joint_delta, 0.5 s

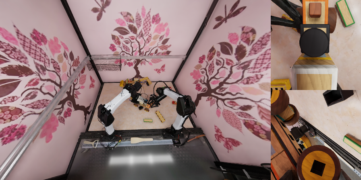R joints 15 105 78 -80 -59 7, 240 -91 161, -37 79 -49, -21 -58 -78, 62. L joints -40 99 100 -73 15 78, 255 22 213, 5 -38 -92, -85 48 -24, 31. Camera -140 80 871, 64 -3 -77, -4 -100 0

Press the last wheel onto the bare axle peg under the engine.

R500345555548888458501 L443476355570469199469
